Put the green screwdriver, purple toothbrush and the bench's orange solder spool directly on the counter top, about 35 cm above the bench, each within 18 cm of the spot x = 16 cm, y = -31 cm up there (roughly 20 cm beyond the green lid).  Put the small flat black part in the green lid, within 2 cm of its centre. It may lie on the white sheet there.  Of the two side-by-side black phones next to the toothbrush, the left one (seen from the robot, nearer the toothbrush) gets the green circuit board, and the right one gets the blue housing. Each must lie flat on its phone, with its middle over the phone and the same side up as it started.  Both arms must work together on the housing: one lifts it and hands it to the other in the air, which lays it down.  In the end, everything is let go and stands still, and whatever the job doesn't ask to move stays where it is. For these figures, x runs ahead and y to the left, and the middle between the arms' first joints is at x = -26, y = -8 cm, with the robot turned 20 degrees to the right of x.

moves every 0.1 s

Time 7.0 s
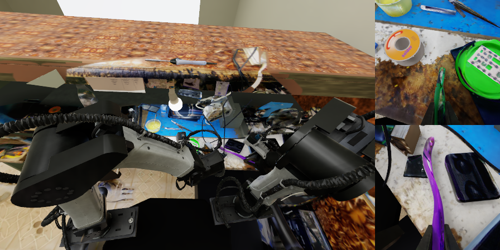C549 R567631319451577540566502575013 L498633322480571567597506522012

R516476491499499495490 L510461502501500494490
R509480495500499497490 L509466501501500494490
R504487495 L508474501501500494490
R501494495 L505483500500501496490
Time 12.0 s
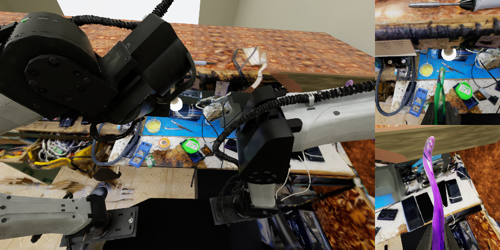C549 R601551306537558573592490462013 L480555323502560580600501496012

R464448552510488504490 L490456506500514503490
R464457551508487504490 L492459516501514502490
R469464548505489503490 L497461524502515501490
R474471544504490500490 L499468537503513501490
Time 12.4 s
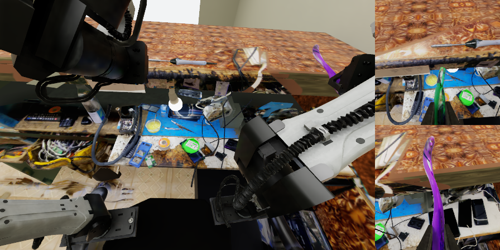C549 R584539324514555582599498485013 L471539329507556582600501492012

R477471544504491497490 L505473548505512500490
R474475546504490496490 L508481559505510499490
R471476549504488495490 L510483565506509498490
R463479552505485495490 L509484566507508497490
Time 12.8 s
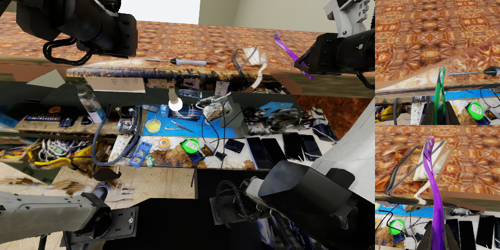C549 R568537337491558581600502509013 L465535344504555583600503493012

R457480554506484496490 L508484566507508497490
R453482556506483497490 L512491564503511497490
R451481556506482497490 L515498564499513496490
R454483556505487495490 L520509558494515496490
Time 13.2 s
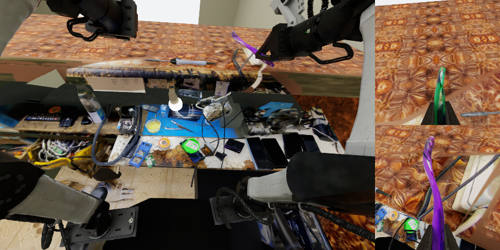C549 R549539353468563571593506537013 L463533362505555583600503491012

R456487556502492494490 L521518551490516497490
R459493552499498492490 L519523541489514498490
R463498548497502490490 L516525533489512499490
R469502539497503491490 L514527529490510499490
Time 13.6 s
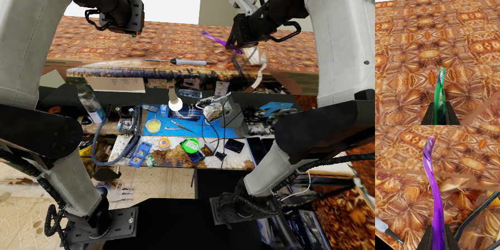C549 R531541368464570561588503548013 L464536375511561578599502484012

R474504533498503493490 L514528528491508499490
R482508529500503495490 L513531526492507499490
R485511529501502496490 L512533525493505499490
R491510522502502497490 L511529520494504499490
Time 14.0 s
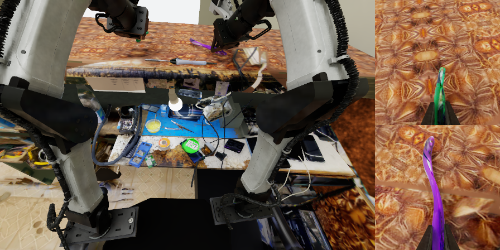C549 R523547375466576555586502550013 L465541380512566574598502482012

R493507518503502498490 L510527517495504498490
R497502513504502499490 L510524516496504498490
R498502512503502499490 L510520516497504498490
R500500509503503499490 L510509515500504497490
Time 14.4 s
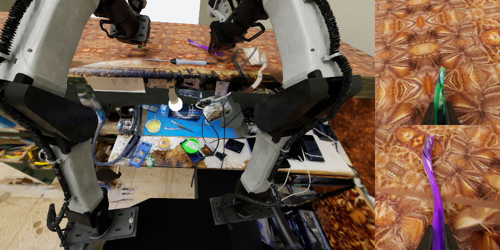C549 R522548377466576555586502551013 L465546380511570571598503482012

R500499507503503499490 L510506515501504497490
R500499507502503499490 L510506515501504497490
R501499506502503499490 L510506515501504497490
R501499505502502499490 L509504514502503497490
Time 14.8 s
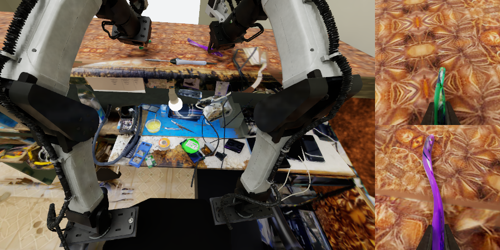C549 R522548377466576556587502550013 L466548382513570570598502480012

R501499505502502499490 L506502511502502497490
R502499505 L504499506502502498490
R502499504 L502500503
R502499503 L501503501
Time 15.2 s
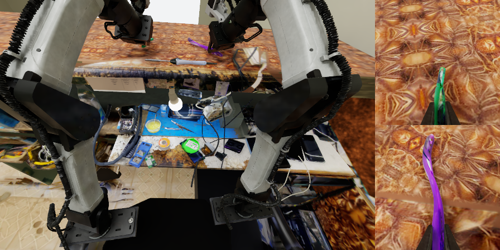C549 R522548378468576557587501549013 L468547384516568572598500478012

R501499502 L500504500
R500499502 L499504500
L499504499
L499504499
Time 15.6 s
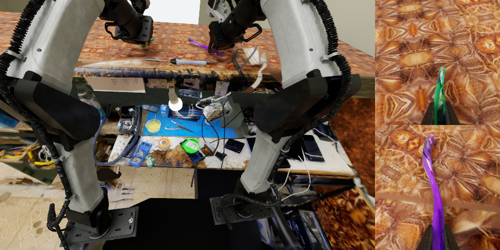C549 R522549379468575557587500549013 L468547384516568572598500478012

L499502499
hold
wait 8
R499499500501500500518 L500500499500499500518
R499499500500500500518 L500500499500499500518
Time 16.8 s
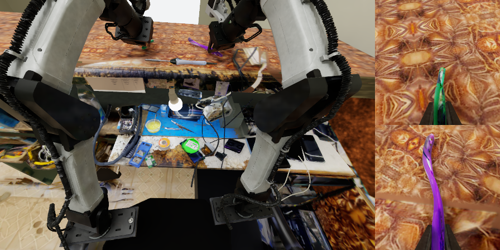C549 R522549379468576557587500549022 L468548384516568571598500478022

R501491496502499501515 L499493496502499500515
R503483491503499503500 L498485492504499499500
R509472480506499504507 L497475480506497499508
R513463468507499505507 L496465468508496499508
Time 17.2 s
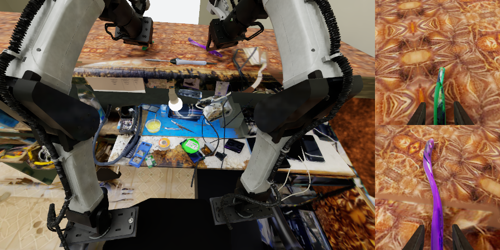C549 R523546378468574559588500548034 L467548383516569571598500478035

R523458448508499504518 L496457447509493498524
R529454432509499504515 L496451432510491498520
R528468420507497501514 L501461423509490498522
R523487417503496499507 L501475422508489498513
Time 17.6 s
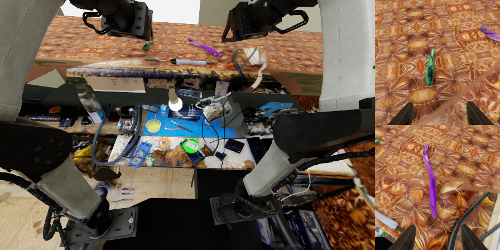C549 R533534361468566568590498544055 L469536363514562577598501481065

R516516419496493496500 L501501425504488498508
R512533423493492494500 L501515432504488497500
R509548429491490492500 L504528444504488495500
R507553433491488492500 L506533454506489494500
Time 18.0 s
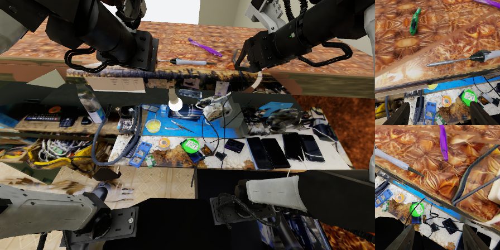C549 R539544338470573562589497546057 L474545339512565575598503482069

R506560447492487491500 L508542472507490492500
R506566459492486490500 L510549486507491491500
R505572471491485489500 L510554499506491491500
R506572481493485488500 L512554504506492490500
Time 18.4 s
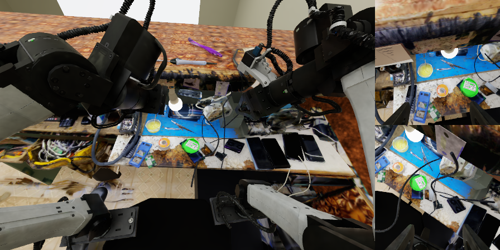C549 R542568324473584547584496555057 L478568331510567573599503484069

R506571489495486488500 L512554506507492490500
R508571493497487488500 L512553506507492490500
R509570503498488488500 L513552509507493490500
R508569511499488489500 L513551512507493489500
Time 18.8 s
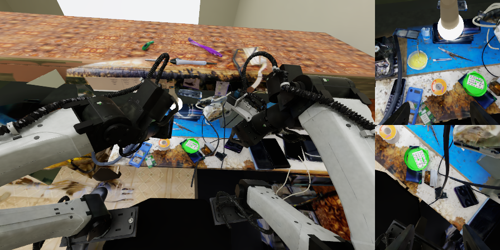C549 R544594320477591534577496563057 L481592331509569572599501487069

R507567521500488491500 L511552517507494490500
R506565527500489493500 L511554520506494492500
R503559527500491494500 L508550521505495493500
R501555524499492496500 L506544521504495494500
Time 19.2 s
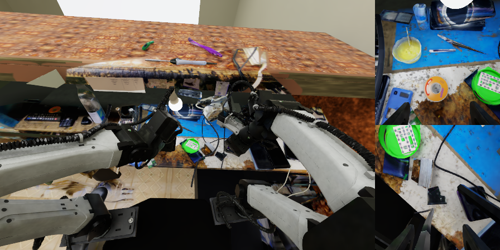C549 R546617325480595525573498569057 L482614334507570571599501489069

R498544517501494497500 L504534519504495494500
R496536512502496499500 L505528517503497495500
R495528502500496499500 L501522511502498497500
R496523494497497500500 L497519507500498500500
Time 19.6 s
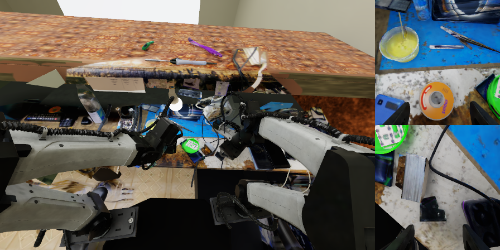C549 R546629327480595522570498571057 L482625338505571570600500493069

R497514493497497500500 L497510503
R498508493498498500500 L497505501
R498504494 L498501500
R498504493498498500500 L498501500
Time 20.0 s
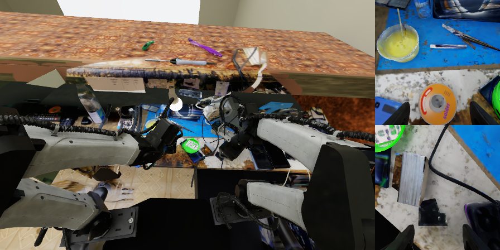C549 R545631328480595522570498571057 L482627339504571570600501494069

R498503492497498500500 L498502499
R498504492497498500500 L498502499
R498503492497498500500 L497502499
R499503493497498500500 L498501499
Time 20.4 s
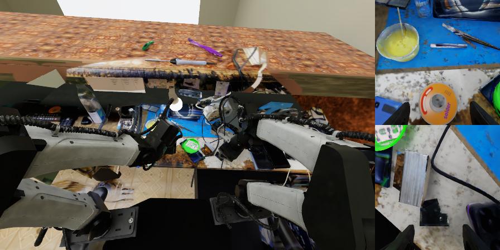C549 R545631327480596522570498572057 L482627339504571570600501494069

R499501494
R499501496
R499501496
R500501497
R500500497
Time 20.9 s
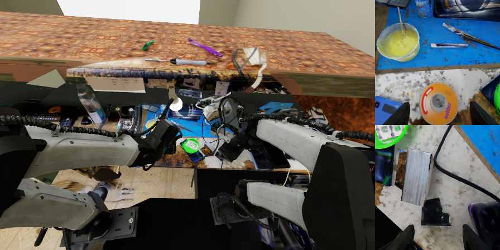C549 R545632326480596521569499572057 L481627339504571570600501494069

hold
hold
hold
hold
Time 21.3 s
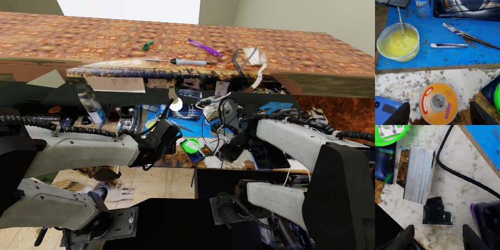C549 R545632326480596520569500573057 L481627339504571570600501494069

hold
R500500503502504501500 L501500502501500499500
R501503504503507501500 L502501505
R501508503503507501500 L502505505502500499500
R500511504503506501500 L502509505
R500509508504504500500 L501514504
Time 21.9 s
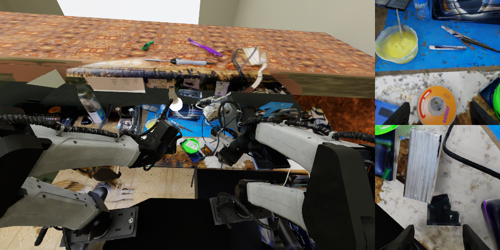C549 R545635323480596517570502571057 L482628340505570572600499493069

R500508511505504500500 L500514503
R500508510504503500500 L500513504
R501508508503503500500 L501513504
R501507507502503500500 L500514503
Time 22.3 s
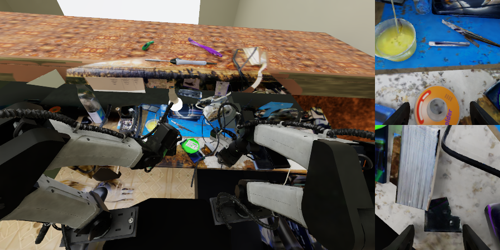C549 R545637324480596518571501571057 L482632340505570572600500493069

R501506506502503500500 L500514502
R501504506502503500500 L500512502
R501502506502503500500 L500512502499499500500
R501501506502503500500 L499511501
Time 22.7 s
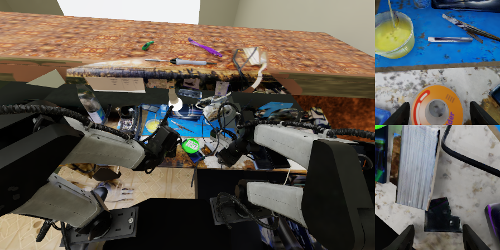C549 R545637324480596518571501571057 L482635340505570571600500493069

R501499506502503500500 L498511500
R501498506502503500467 L498510500499499501466
R501498506502503500467 L498510500499499501466
R501498506502503500482 L499508501499499500482
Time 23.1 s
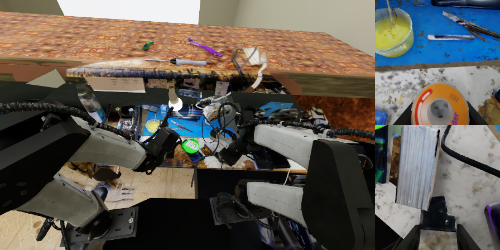C549 R545637324480596518571501571043 L482636340505569572600500493053

R501498505502503500482 L498508500498499501483
R501498506502503500482 L498508499498499501483
R500493501500501500490 L495506496496499503490
R499485496498499501490 L492502493494499505490
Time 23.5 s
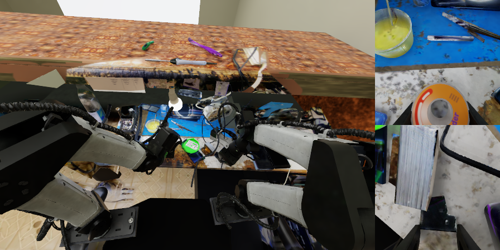C549 R545637323480596518571502570043 L482636340505569572600500493054

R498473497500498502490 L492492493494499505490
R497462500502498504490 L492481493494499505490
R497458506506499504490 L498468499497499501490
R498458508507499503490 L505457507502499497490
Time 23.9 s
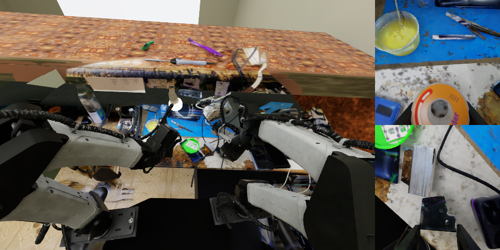C549 R545628325479595521572500570039 L481631339503571570600502493054

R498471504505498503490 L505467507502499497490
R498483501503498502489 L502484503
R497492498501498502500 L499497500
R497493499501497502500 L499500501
